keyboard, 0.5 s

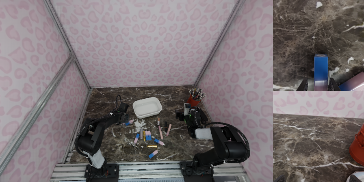R 373 801 484, -5 39 92, 100 -4 7, 94. L -114 861 435, 3 93 36, 100 -1 -5, 31. Camera 893, 0 75 66, 100 1 0

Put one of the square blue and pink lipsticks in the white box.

L> f13 k2 x1
